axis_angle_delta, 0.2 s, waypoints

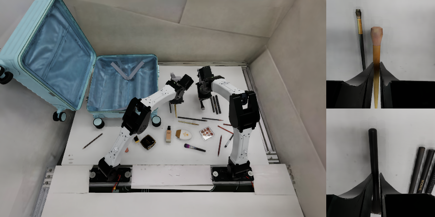R 445 -195 45, 40 5 -91, 10 -100 -1, 11. L 416 -33 50, 49 2 -87, 4 -100 0, 9. Camera -168 40 965, 51 0 -86, -1 -100 0

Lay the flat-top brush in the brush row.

right position: 0.7 0.4 -1.2; rotation: -0.23 -0.80 -0.55 1.8; gripper: 0.0
left position: 3.3 -0.3 -0.3; rotation: 0.12 -0.94 0.31 4.7; gripper: 0.0
